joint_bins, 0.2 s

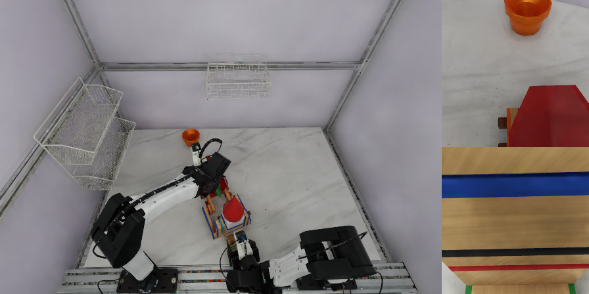R joints 94 105 31 12 56 57, 122 -6 13, 81 31 -50, 36 -93 -1, 63. L joints -41 92 66 -30 -45 -47, 368 138 174, 76 27 -59, 34 -94 2, 17. Camera -127 62 878, 65 -1 -76, -2 -100 0

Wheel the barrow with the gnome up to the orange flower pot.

128 128 128 128 128 128 59 126 130 125 134 126 128 46
